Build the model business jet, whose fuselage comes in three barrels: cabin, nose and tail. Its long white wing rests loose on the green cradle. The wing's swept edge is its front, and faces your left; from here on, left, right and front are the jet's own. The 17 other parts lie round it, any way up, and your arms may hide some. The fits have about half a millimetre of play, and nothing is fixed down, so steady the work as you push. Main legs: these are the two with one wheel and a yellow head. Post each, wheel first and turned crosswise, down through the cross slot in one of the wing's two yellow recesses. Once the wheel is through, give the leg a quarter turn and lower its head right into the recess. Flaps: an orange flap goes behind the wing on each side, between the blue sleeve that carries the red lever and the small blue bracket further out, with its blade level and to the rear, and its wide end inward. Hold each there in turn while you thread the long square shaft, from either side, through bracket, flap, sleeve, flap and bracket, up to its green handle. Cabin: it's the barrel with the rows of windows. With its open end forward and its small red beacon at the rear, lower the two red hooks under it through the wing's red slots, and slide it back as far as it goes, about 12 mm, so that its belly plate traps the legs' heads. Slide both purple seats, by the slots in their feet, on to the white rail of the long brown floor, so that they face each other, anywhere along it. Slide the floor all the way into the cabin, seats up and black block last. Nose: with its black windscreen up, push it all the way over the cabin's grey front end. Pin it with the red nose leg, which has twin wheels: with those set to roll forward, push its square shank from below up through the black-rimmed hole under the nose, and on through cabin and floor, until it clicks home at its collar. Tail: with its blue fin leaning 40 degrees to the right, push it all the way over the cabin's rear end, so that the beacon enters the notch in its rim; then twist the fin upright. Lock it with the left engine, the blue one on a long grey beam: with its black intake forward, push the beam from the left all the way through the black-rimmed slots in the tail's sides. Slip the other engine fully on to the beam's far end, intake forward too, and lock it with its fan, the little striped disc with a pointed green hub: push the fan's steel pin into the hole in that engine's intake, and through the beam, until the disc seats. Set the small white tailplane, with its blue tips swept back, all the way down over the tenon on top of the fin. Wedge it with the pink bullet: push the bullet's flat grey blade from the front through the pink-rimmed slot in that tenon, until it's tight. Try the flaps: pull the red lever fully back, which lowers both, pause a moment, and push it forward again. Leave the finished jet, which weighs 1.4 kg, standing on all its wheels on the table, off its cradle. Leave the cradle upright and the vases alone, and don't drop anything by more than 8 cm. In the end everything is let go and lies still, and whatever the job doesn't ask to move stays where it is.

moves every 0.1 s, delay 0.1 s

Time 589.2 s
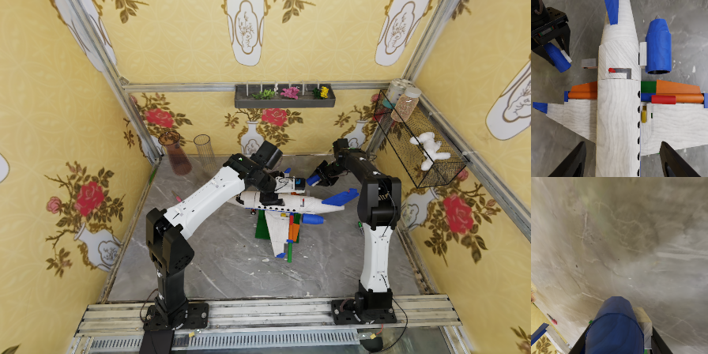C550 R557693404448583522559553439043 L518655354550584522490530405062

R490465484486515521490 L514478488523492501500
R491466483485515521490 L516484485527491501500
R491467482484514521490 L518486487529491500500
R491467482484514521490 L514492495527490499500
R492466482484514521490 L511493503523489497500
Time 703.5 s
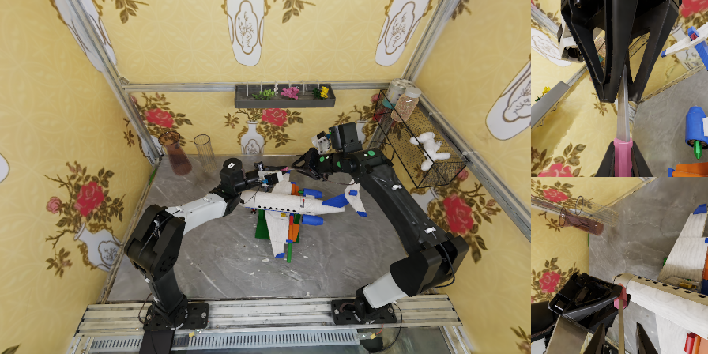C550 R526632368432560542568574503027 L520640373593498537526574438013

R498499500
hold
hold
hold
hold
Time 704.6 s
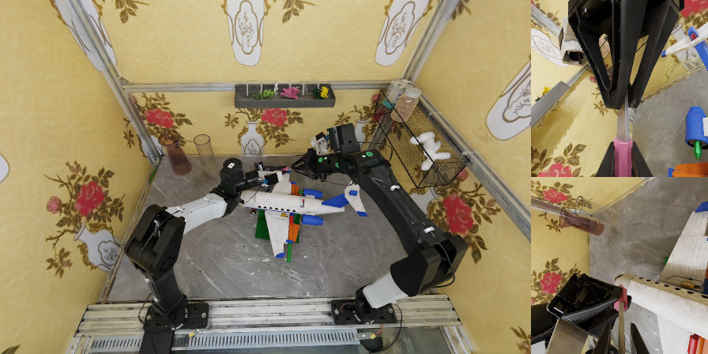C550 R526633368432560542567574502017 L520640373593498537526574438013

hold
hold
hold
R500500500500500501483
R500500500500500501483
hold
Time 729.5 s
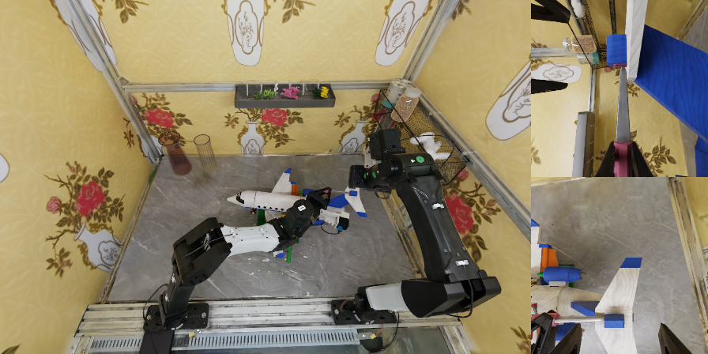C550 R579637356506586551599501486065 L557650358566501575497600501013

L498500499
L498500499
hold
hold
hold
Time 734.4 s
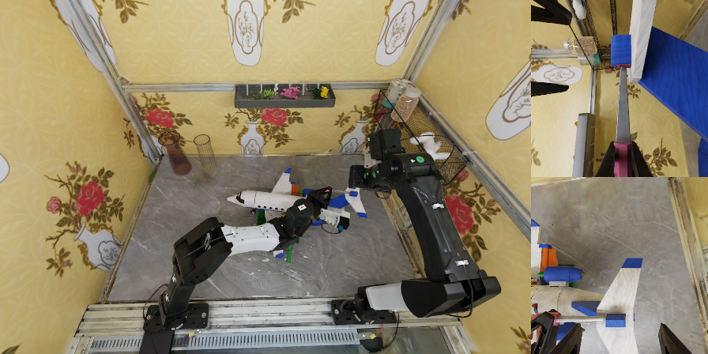C550 R579637356506586551599501486065 L557650358566501575498600501013

L500501498
hold
hold
hold
hold
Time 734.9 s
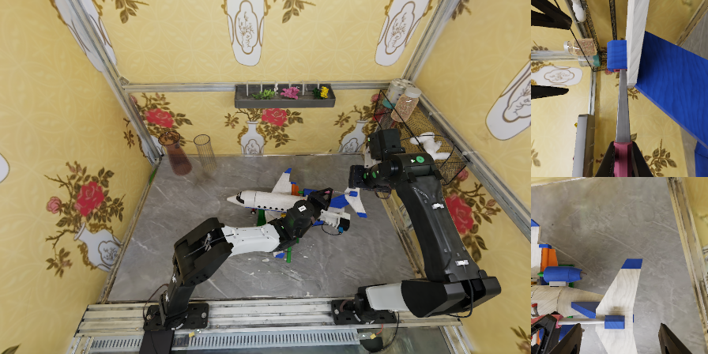C550 R579637356506586551599501486065 L558650358567501574498600501013

L500499501500501501506
L502499501
L503499501
L504499500
L505499500500500502500
L506499500
L507498500
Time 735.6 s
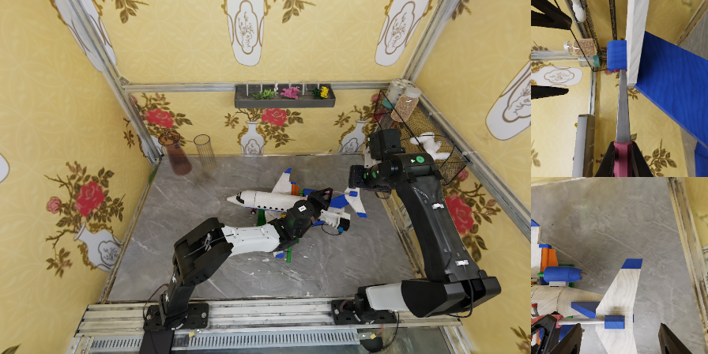C550 R579637356506586551599501486065 L558650357567501574497600501013

L508499500
L509499500
L509499500501500502500
L509499500
L509499500
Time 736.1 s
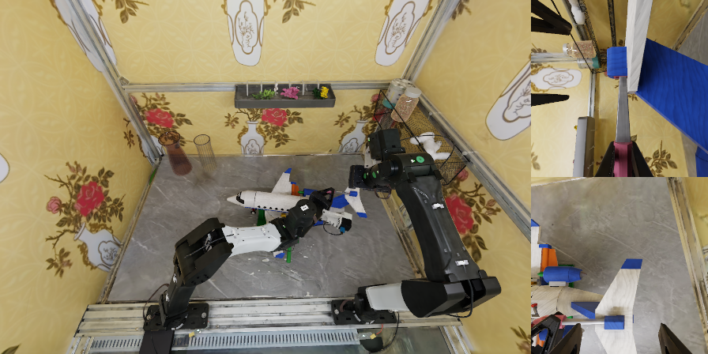C550 R579637356506586551599501486065 L559650357567502574496600501013

L509499500
L509499500501500502500
L508499500
L506500500
L505500500
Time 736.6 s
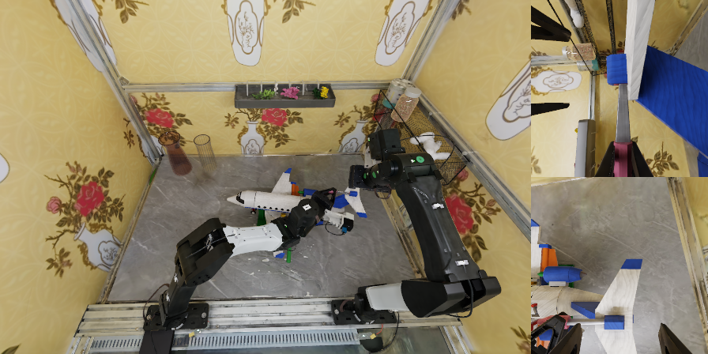C550 R579637356506586551599501486065 L561650357567503574495600501013

L505500500
L505500500
L504500501
L502500501
hold
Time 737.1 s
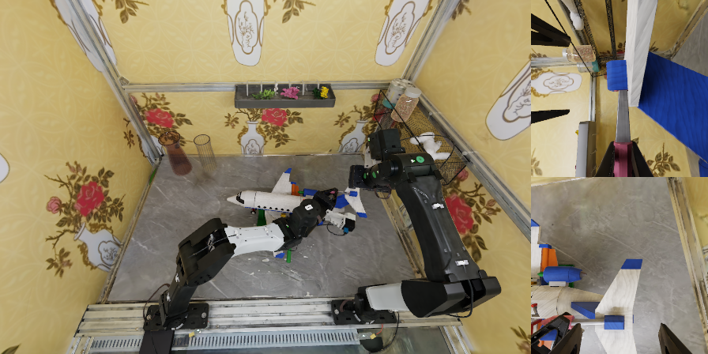C550 R579637356506586551599501486065 L562650357568503574494600502013

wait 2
L501500501
L502500501
L503500500
L503500500
L503500500
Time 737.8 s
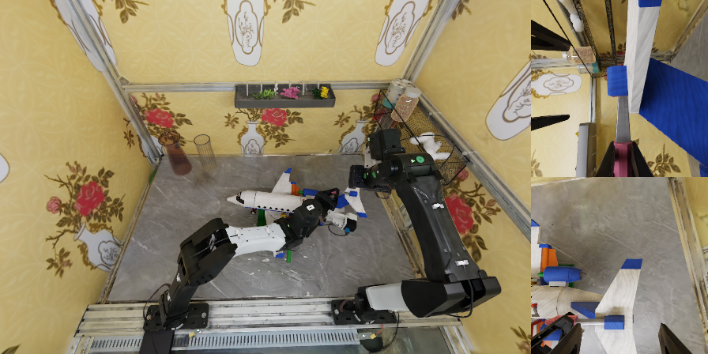C550 R579637356506586551599501486065 L563650357568503574494600502013

L503500500
L503500500
L503500500
L503500499
L503500499500500500500
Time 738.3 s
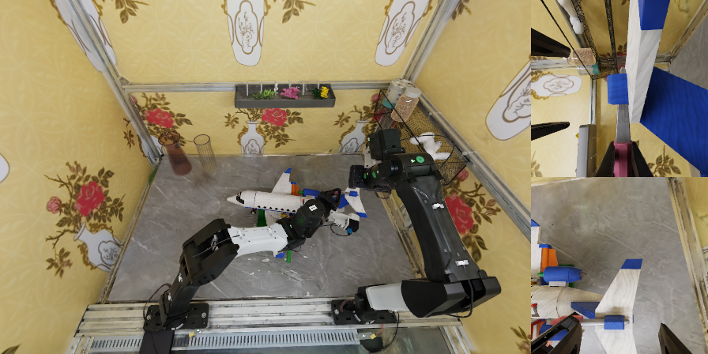C550 R579637356506586551599501486065 L565650356568503574494600502013

L503500499
L504500499
L504500499
L504500499500501500500
L504500498
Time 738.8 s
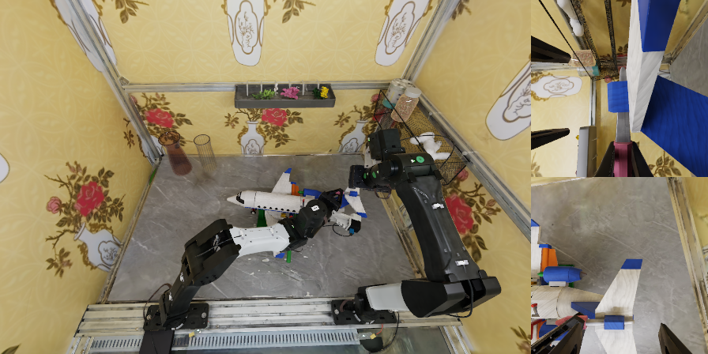C550 R579637356506586551599501486065 L566650356568503573494600502013

L504500498
L504500498
L503500498
L502499498
L502499498
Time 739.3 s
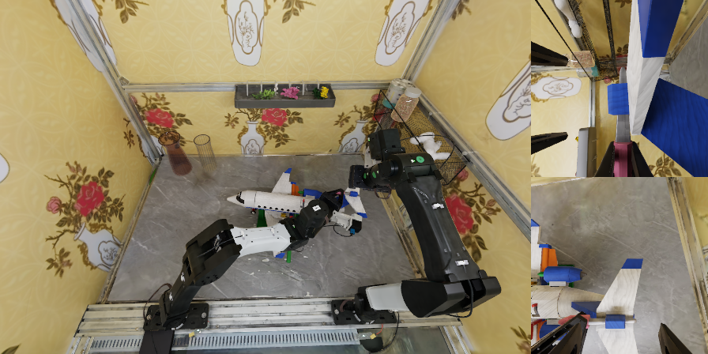C550 R579637356506586551599501486065 L567650356568503574493600502013

L502499498
L502499498
L502499498
L502499498
L502499498
L501498498
L501498498
L501498498
L501498499
L502499498500501499490
L503499498
L504499497
L504500497500502499490
L504500497
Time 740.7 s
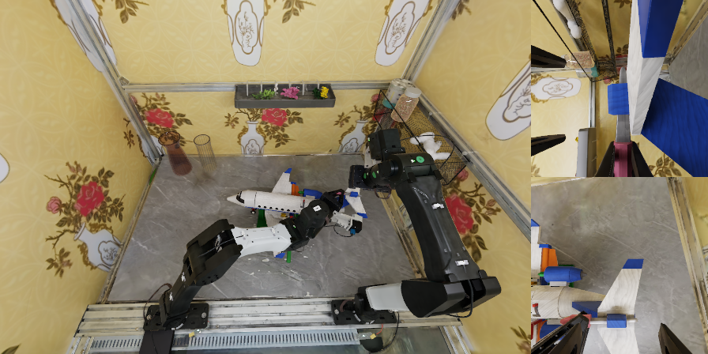C550 R579637356506586551599501486065 L567651356568503574492600503013

L505500496500503498490
L505500496500503498490
L504499496500503498490
L504499496499503498490
L504499496499503498490
L504499496499503498490
L504499496499503498490
L504499496499503498490
L504499497499503498490
L503499497499502498490
L503498497
L503498497
L503498497
L503498497
L503498497
L503498497
L502498497
L502498497
R503503499499499504460 L502498497
R506506497497499507460 L502498497
R508509496496498510460 L502498497
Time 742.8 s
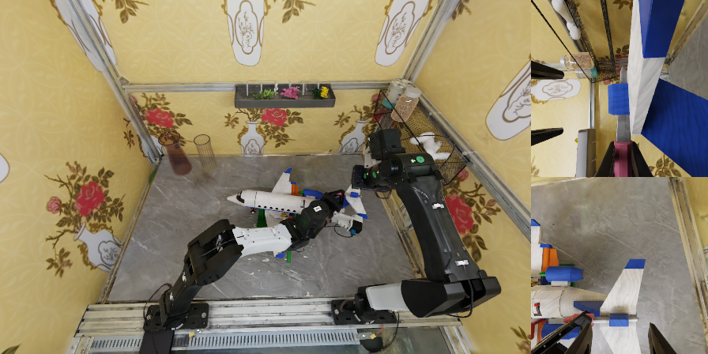C550 R580638356504586551599504486027 L568651356568503573492600503013

R507510494495497511473 L502498497
R504512493494496512484 L502498497
R502512492494495512500 L502498497
R502514492493494512500 L502498497
R501515491492494512500 L502498497
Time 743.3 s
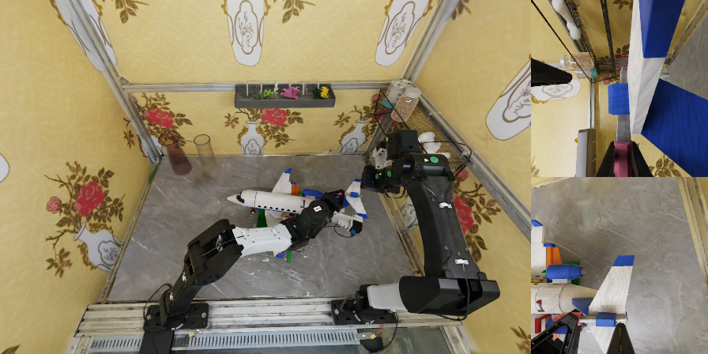C550 R585640355494588547597516484000 L568651356568503573492600502013

R500516492493494512500 L502498497
R498516492493494512500 L502498497
R496515493495495509500 L502498497
R494513495496496507500 L502498497
R492512496497496504500 L502498497
